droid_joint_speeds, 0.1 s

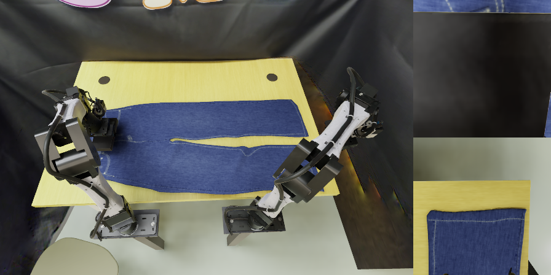R joints -47 92 90 -74 14 42, 201 -498 212, -1 -33 -94, -100 -1 1, 39. L joints 23 105 77 -53 6 23, 348 360 83, 18 -2 -98, -1 -100 2, 79. Camera -156 -31 877, 51 -3 -86, -4 -100 2

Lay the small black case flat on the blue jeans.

[0.00, 0.00, 0.00, 0.00, 0.00, 0.00, 0.56, -0.40, -0.16, -0.31, 0.21, -0.11, -0.37, 0.34]
